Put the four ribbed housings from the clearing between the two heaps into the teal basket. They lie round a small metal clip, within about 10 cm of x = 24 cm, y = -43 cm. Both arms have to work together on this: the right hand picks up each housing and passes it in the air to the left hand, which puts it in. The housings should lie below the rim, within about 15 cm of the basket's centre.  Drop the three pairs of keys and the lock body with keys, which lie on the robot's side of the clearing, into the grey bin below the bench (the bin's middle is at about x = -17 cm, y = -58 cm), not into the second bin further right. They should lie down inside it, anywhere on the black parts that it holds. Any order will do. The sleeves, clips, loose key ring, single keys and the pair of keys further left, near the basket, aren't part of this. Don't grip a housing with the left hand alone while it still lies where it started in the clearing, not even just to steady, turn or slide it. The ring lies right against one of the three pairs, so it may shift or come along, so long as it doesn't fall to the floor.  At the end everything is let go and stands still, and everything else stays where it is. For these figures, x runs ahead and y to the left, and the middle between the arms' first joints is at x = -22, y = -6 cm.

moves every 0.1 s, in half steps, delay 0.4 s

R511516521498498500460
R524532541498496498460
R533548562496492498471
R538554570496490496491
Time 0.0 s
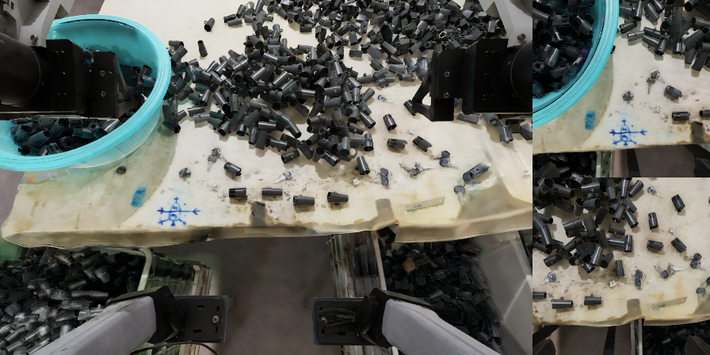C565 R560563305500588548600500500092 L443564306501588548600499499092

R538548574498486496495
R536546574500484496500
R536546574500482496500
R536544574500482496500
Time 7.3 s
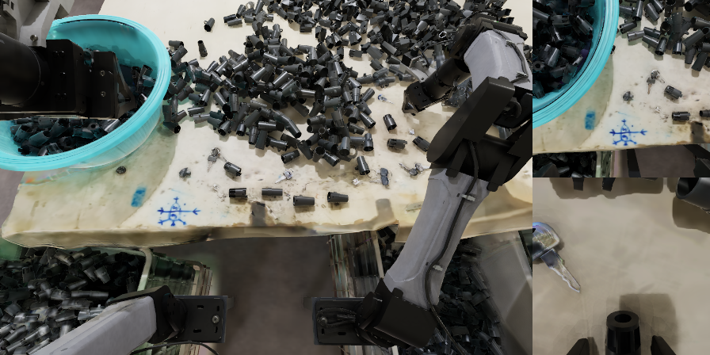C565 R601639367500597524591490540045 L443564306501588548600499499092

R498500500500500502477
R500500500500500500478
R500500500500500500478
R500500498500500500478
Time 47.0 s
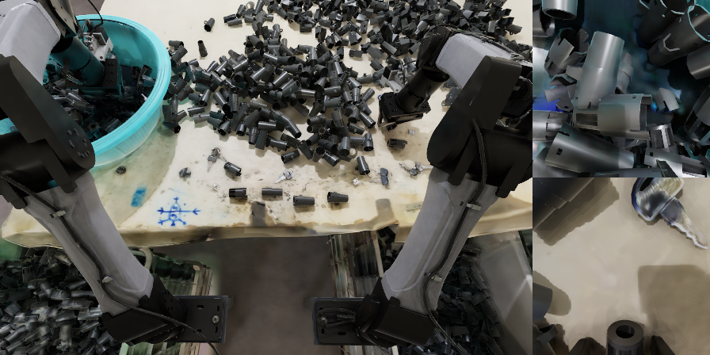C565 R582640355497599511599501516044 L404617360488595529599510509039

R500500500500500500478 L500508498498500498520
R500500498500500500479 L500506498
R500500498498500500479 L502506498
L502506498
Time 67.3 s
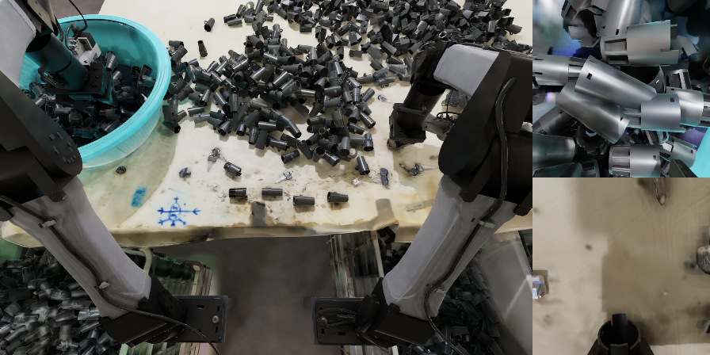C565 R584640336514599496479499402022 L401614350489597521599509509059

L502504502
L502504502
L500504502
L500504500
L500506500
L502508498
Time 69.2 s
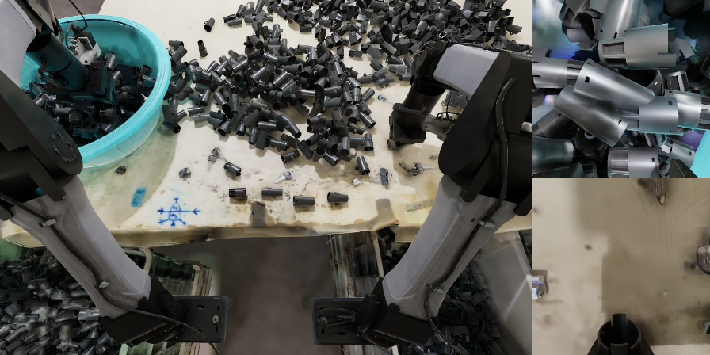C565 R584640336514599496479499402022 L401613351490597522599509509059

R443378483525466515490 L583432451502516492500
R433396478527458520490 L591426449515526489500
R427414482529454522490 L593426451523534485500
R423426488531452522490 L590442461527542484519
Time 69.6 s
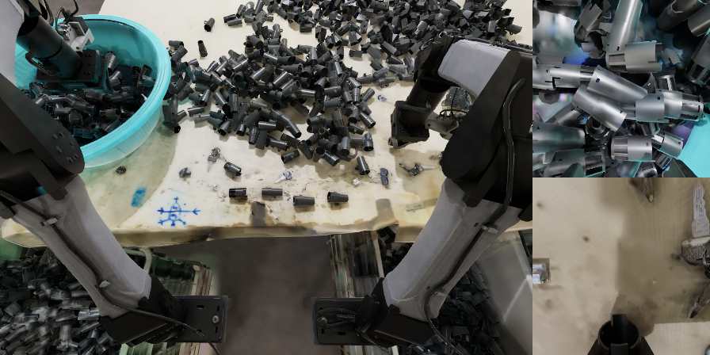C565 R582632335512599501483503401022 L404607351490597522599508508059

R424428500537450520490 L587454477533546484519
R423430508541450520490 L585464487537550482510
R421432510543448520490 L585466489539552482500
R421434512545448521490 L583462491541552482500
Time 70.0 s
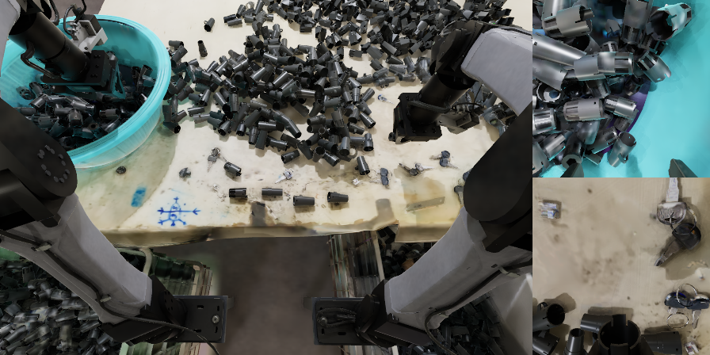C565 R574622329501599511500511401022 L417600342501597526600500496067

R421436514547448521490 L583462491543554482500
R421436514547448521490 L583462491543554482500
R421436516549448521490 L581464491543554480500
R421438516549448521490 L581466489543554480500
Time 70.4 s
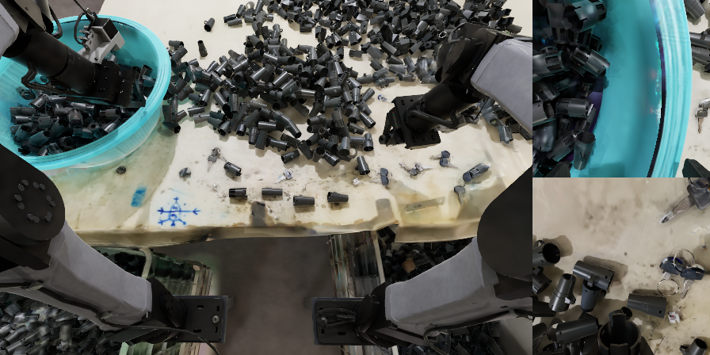C565 R564617325485596523521526406021 L430599337520591536596490472077

R419438513549448521490 L581468487543556480500
R417438513549448523490 L581468485543556480500
R417436511551446523490 L583466483543556478500
R415436511551446523490 L585468481543554478500
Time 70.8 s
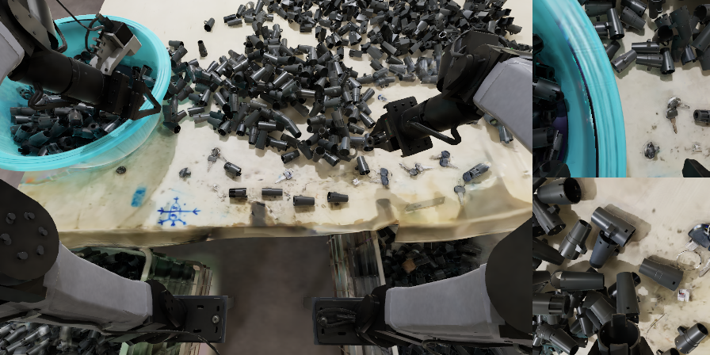C565 R556615323472591531535540415021 L439599335536584541587485453077

R415436509551446523490 L585468477543554478500
R413436509551448523490 L586468475543554476500
R413436507553448525490 L584466473543554476500
R412434505553448525490 L584470471541554476500
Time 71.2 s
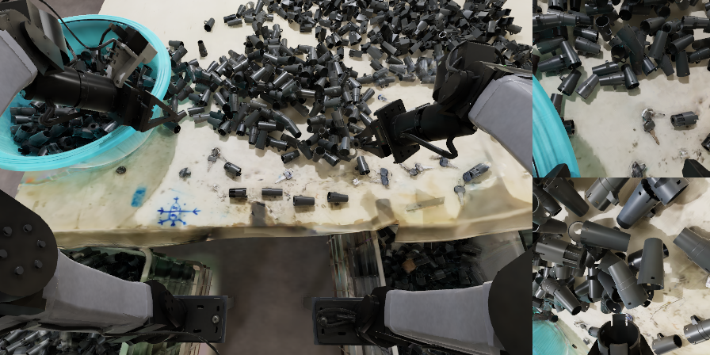C565 R545612322453581535548557433021 L450599333557572541570485430077

R412434505553448525490 L586474469540554474500
R408434505553448525490 L588482465536552474500
R408436503553448527490 L590492461532552472500
R404438503553448527490 L593498455526552471500
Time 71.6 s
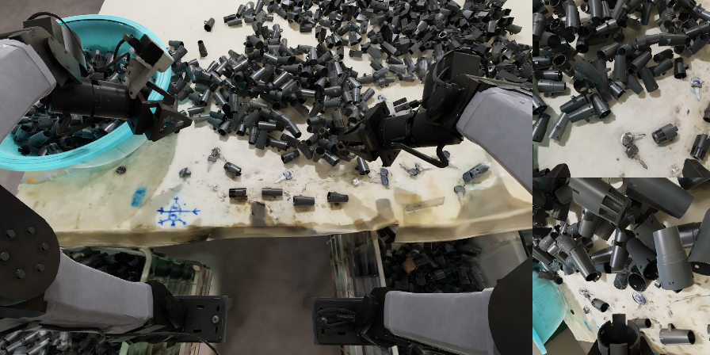C565 R536611321439571535553569451021 L459597331570561537552492415077

R400442500550448529490 L595498453524550469500
R402448502544452529490 L593496451520546471500
R410456503539458526490 L583492453516538473500
R424460504533466524490 L571490456511530477500
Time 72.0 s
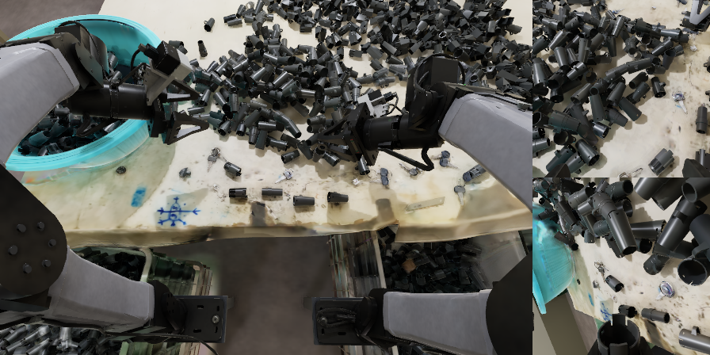C565 R525608320425559531554581476021 L471596329583548527528505404077

R446460505527476520490 L546490463505520480500
R454462505523482517490 L538492468499512484500
R456464505519486515490 L534494470497508486500
R454466503517486513490 L536496470495508488500
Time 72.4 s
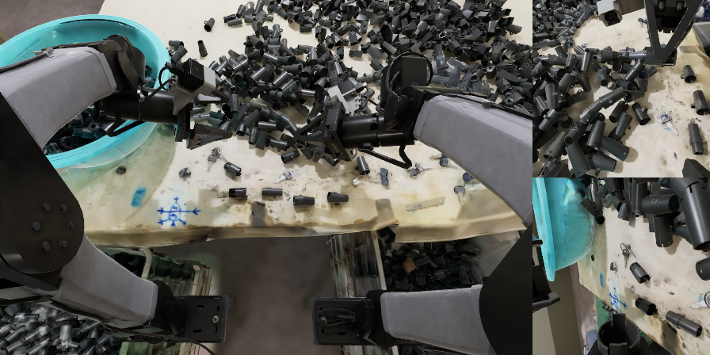C565 R512606319416549522550587498021 L483597325591538513508516402077

R458466504513488513490 L533490476499506490500
R462464506511490513490 L529484482499504490500
R464466504509490515490 L527484482499504490500
R464466502509490515490 L527480482501504490500
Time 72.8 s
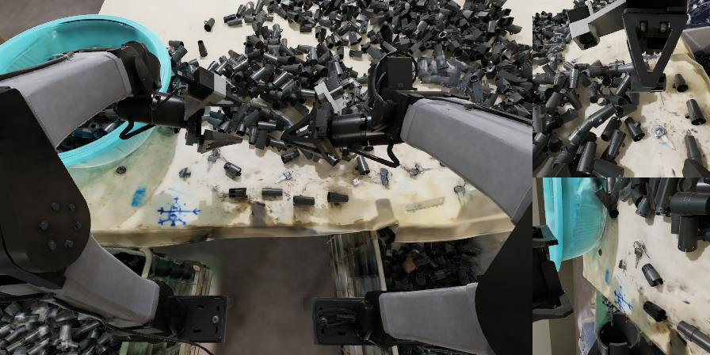C565 R507605319413545520547588507021 L489598323593535508502517401077

R464468502509490513490 L527478480501504490500
R470470502507492512490 L521478479501502490500
R476470503507492512490 L513474481501502490500
R480470503505494512490 L509470482501502490500
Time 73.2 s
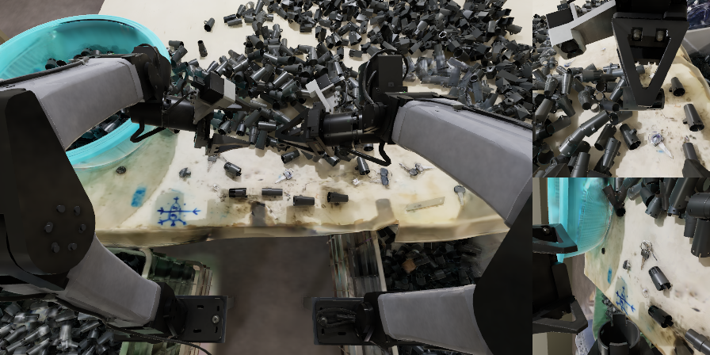C565 R505604320412544520547588510021 L491599323594535506500517401077

R482472501505494512490 L509470482500502492500
R482472501505494510490 L507472482500502492500
R482472499505492510490 L507472482500502492500
R484474501505494510490 L507476484500502494500
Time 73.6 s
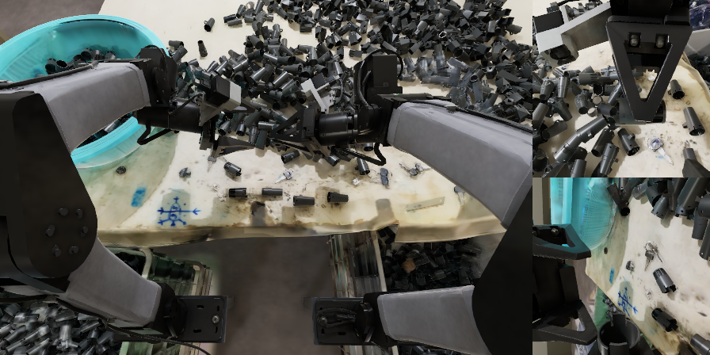C565 R503604320412543519546588511021 L493600322594534506500517401077

R488476501506496508490 L505484486
R494482506504498504490 L505496488
R498488504 L503504490494500498500
R500490504 L500504494
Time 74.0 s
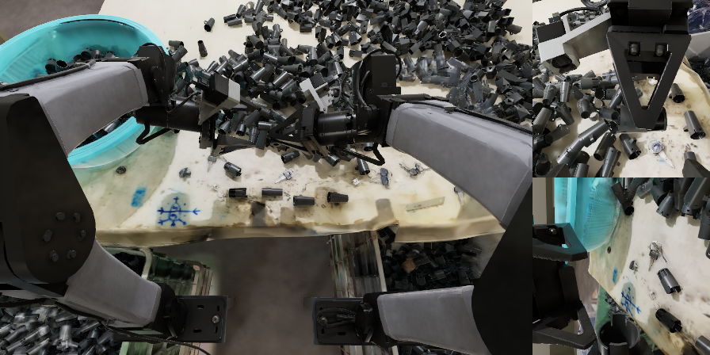C565 R501602319410540518542590512021 L494597321595531506500520402077

R500490504
R500492504
R500496502
hold
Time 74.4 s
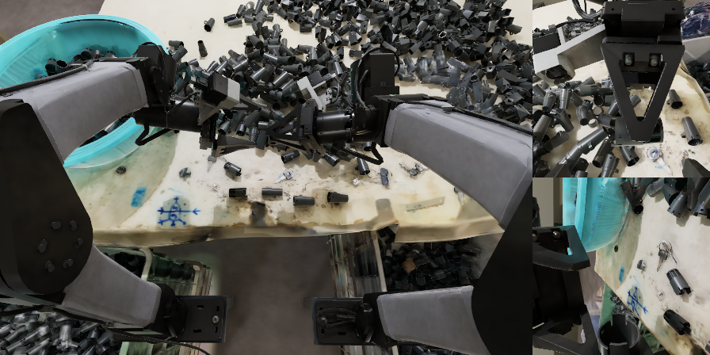C565 R501601320409538517541590513021 L494597320595530505500518402077

hold
hold
L518504501
L532508502
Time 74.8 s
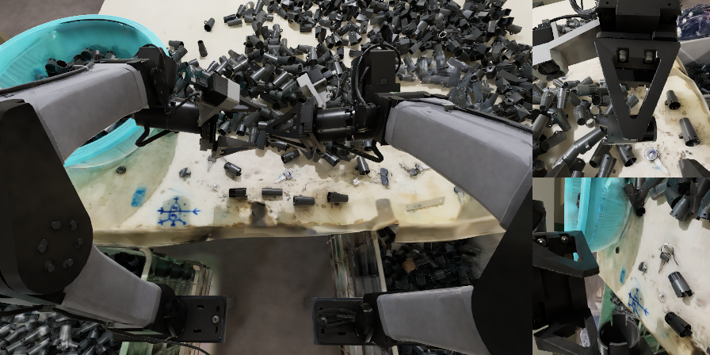C565 R501601320409538518541590514021 L494597320595530505500517401077

L542512502
L529510512506498502500
L521510521508496502500
L517510523510496503500
L519514519510496505500
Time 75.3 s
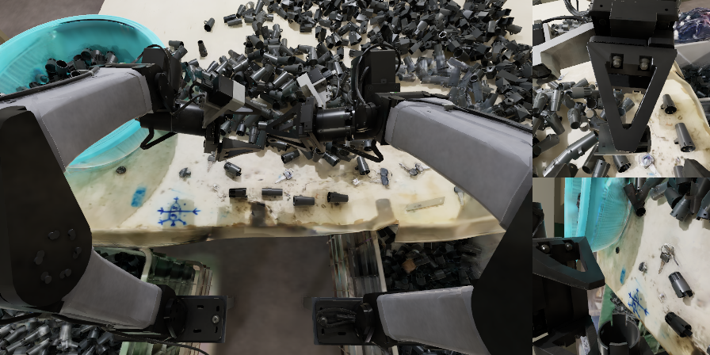C565 R500600320409538518541590514021 L498597317595530503499513401077

L519514517512496505500
L517512519512496505500
L517512521512496507500
L515514523514496507500
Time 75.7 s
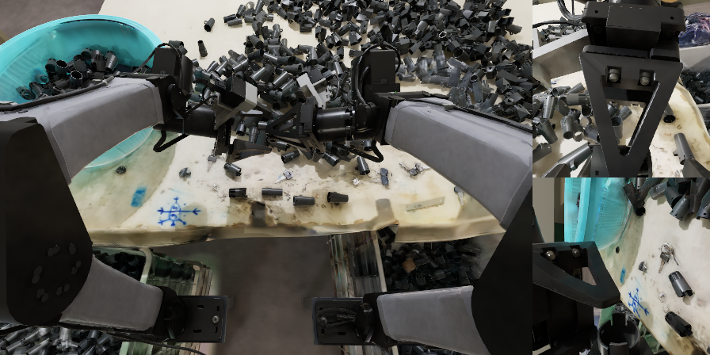C565 R500601320409538517541590514021 L502598318596529502499511401077

L511516521512494507500
L505516520512494507500
L499512520514494507500
L499510520514494507492
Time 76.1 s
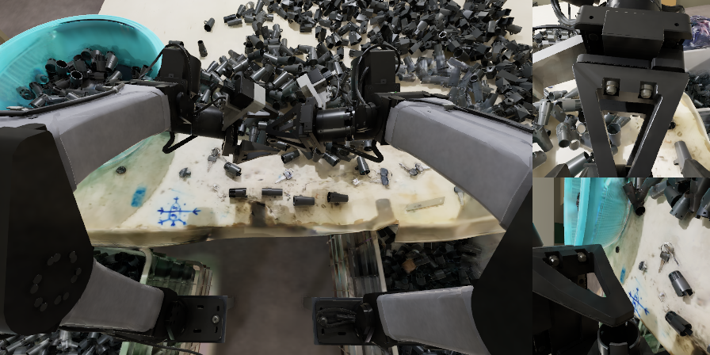C565 R500601320409538517541590513021 L505598317596528501498511401077

L499510520514496509492
L499512518514496509494
L499508516512496507500
L499506514510498505500
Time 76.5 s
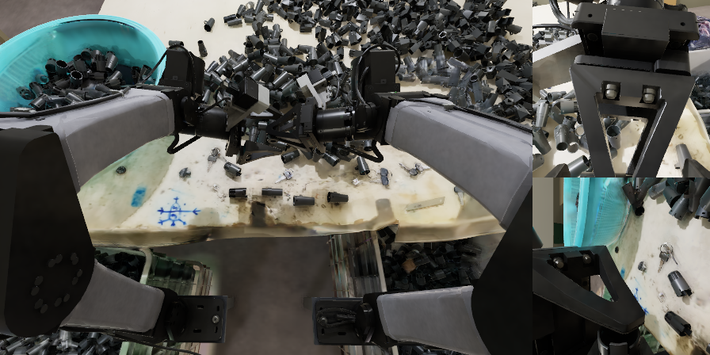C565 R501601320409539518541590513021 L506599318596527502499511401074

L500504508508498502500
L500502504504500500460
L500502500502500500460
L500500498500500500460
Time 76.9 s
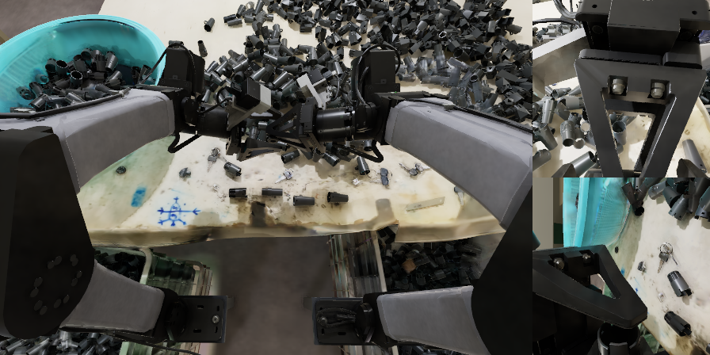C565 R501601320410539518541590513021 L506600320595530505500515401069

R500500494 L498500502500500500461
R500500494 L500500502500500500461
R498498494 L500500502500500500461
R500498496
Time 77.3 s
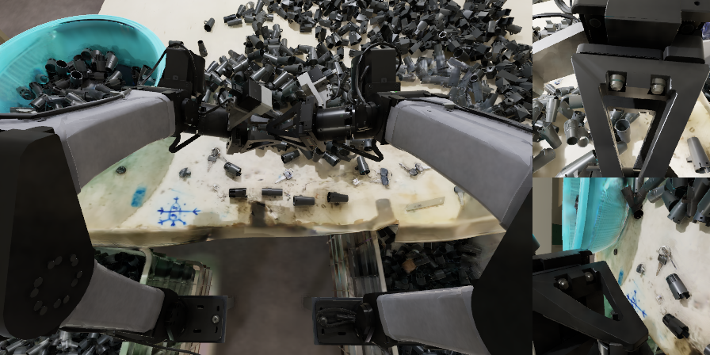C565 R501601321410539519542590514021 L506600320595531505500516401039

R500498496
R500498496
R500498496
R498500496
R500498496
R500498496
R498498496
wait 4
R500498498500498502523
R500498498500498502523
R500498498500500502520
R501502510508502498500
R503502512508502496500
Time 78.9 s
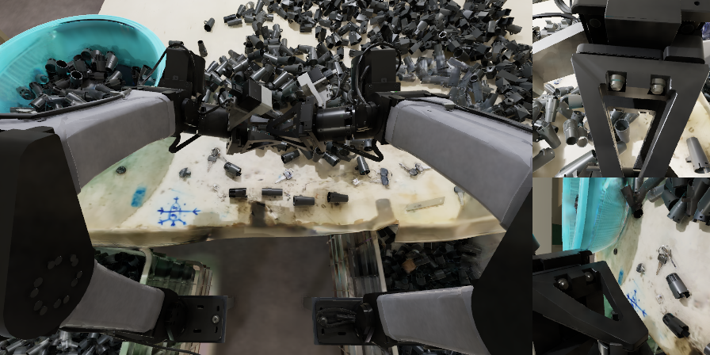C565 R501601320409539517541590512033 L506600320595531505500516401039

R503506512508502496500
R503506512506502496500
R528504508506502496500 L472492500
R550500503506502496500 L444486501
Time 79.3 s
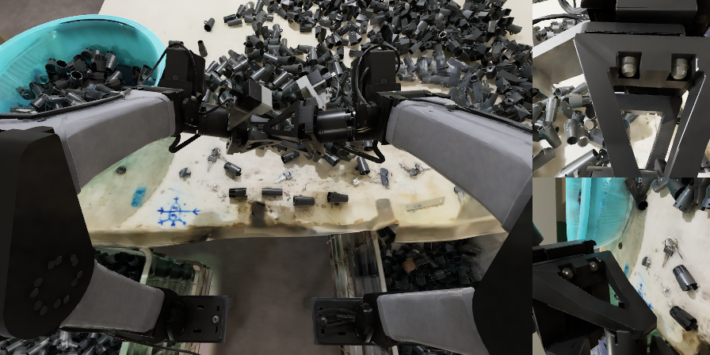C565 R500600318409538516539591511043 L506600320595531505500516401039

R570502496496510492500 L424482504496496500490
R579502488484518491500 L412486497488494499490
R573504484475524489500 L419494485478490501490
R569502482471528484500 L425496482474486501490
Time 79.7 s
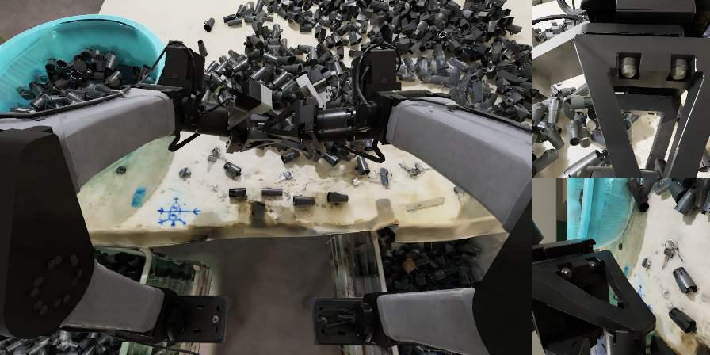C565 R502599320409538518540590515044 L504598322595532507500520402039

R565506486469530482500 L425494486472478500490
R565510488465534480500 L424496494470472504490
R563516490461536482523 L422496500470468506490
R561518491459538482523 L422492506469464508490
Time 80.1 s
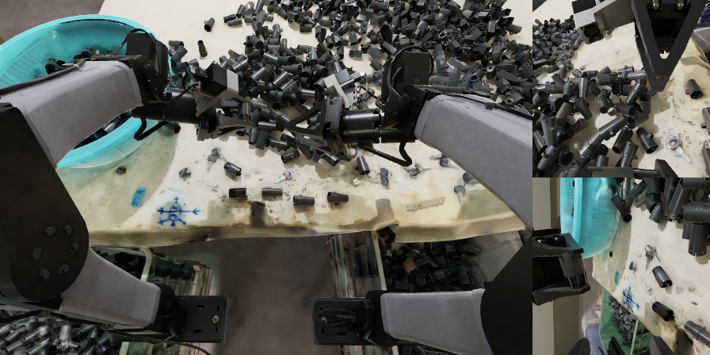C565 R515599319414543526546589504044 L487595327592535516509521403039

R561518491459540482512 L421490508467460510490
R559518491459542482500 L421488510467456512490
R559518491459542482500 L423486512467452512490
R559518491459542482500 L421488514469450512490
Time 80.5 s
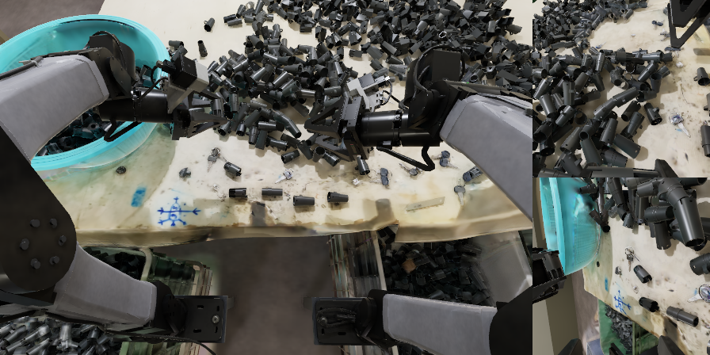C565 R524600319422554533552584486066 L474596330587540528525514404039

R561520491459544482500 L421490520471448512490
R561522491461544480500 L418490525473448515490
R559522489461544480500 L418490527475448515490
R561522489461544480500 L418488527477448517490
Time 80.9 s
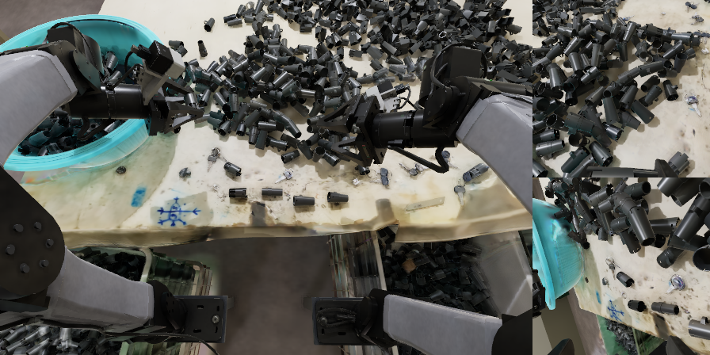C565 R531602318433564537554577465066 L461596333576551540545503411039

R561522489461546480500 L418492527479446517490
R563524488461546480500 L416494527479444517490
R561526487459546480500 L414496529479444517490
R563530486459546480500 L412496531479444517490
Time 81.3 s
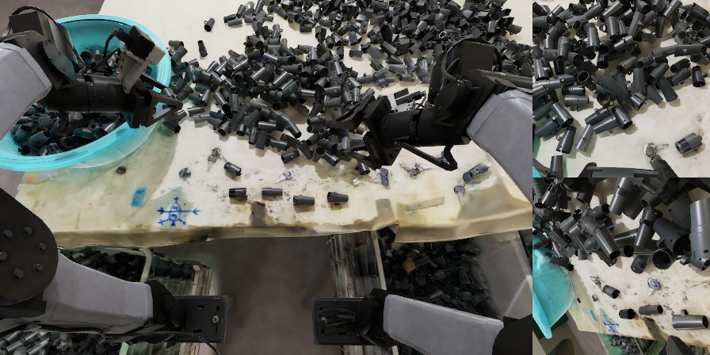C565 R537604318443573538553567448066 L451595338563561549562499422039

R563534486457548482500 L408500533479444517490
R563542484455548481500 L408514533475442515490
R563548484453548481500 L404524531473442515490
R565548482455548479500 L404526527471442514490
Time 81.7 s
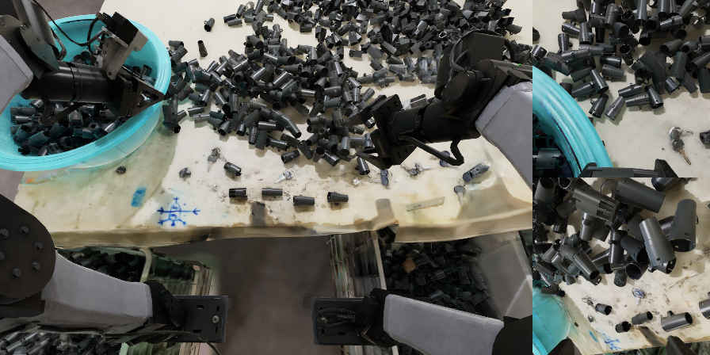C565 R544605319458583538546555430066 L438593343541571557581501441039

R565548480455548479500 L403526523471442514490
R565548478455548479500 L403528517471442514490
R567548478455548479500 L403530513469442512490
R567550476455548479500 L403532511469444512490
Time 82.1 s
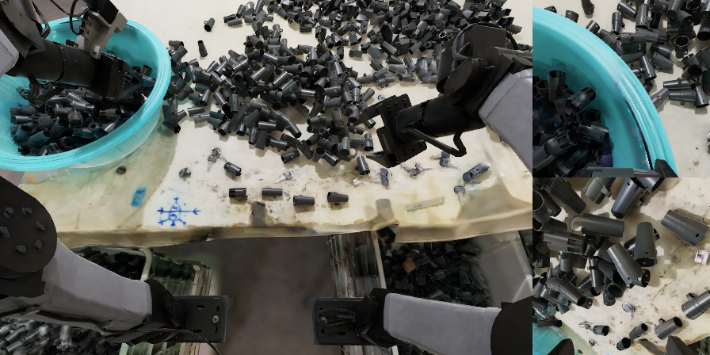C565 R551608319471590532535541416066 L426593351521578559592505462039

R570554474455548477500 L401534510471448510490
R570558470455548477500 L403538507473450511490
R568562468457544478500 L410540501473456509490
R562560465459540480500 L422538496476460507490
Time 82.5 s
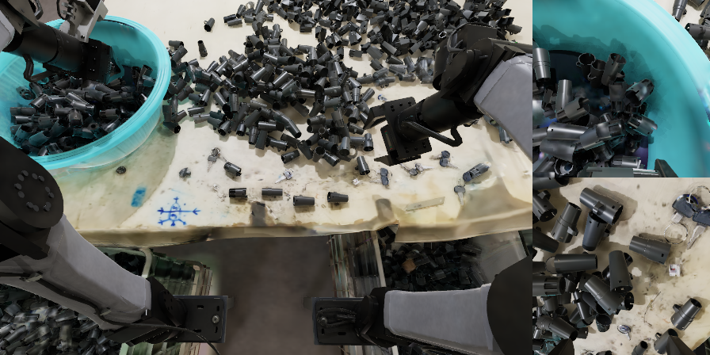C565 R556612319481595524523529407066 L414594357503583555598509481039

R556554467463536482500 L434534490478468505490
R544538468471528484500 L457530482482476503490
R538534470475520487500 L463528480484480501490
R534532470479516489500 L467528482486484501490
